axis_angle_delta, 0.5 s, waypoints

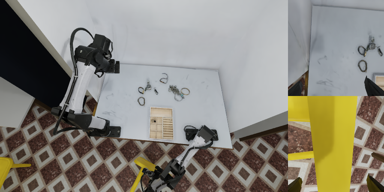R -234 -44 350, 40 -3 -92, 83 -40 38, 92. L 273 257 1047, 46 0 -89, 1 -100 0, 92. Camera -191 43 1635, 46 2 -89, 4 -100 -1

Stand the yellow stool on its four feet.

right position: 0.5 0.5 -0.4; rotation: -0.52 0.85 0.10 0.7; gripper: 1.0
left position: 0.0 0.0 0.0
